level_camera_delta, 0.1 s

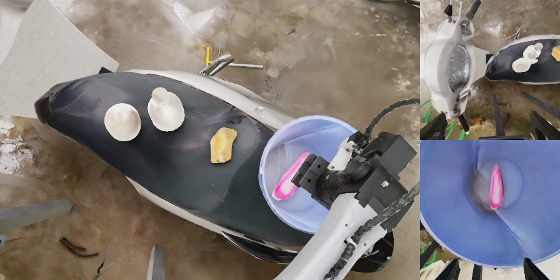R 302 721 -3, 5 100 3, 80 -2 -59, 70. L -338 531 163, 22 87 43, 88 1 -47, 93. Camera 1853, 13 99 12, 99 -13 0

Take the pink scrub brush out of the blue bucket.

R503508493494503503499
